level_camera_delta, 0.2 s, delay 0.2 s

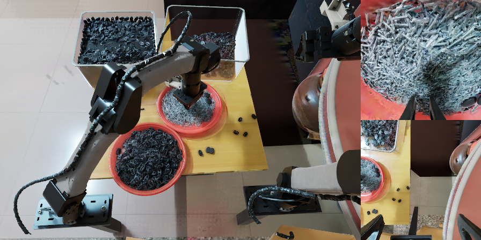R 331 400 411, -2 89 46, 100 -1 6, 93. L 32 673 450, -1 100 -1, 68 1 74, 20. Camera 714, 0 87 50, 100 0 0

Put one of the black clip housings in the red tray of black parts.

R491544503492492497441 L472434482513509497501
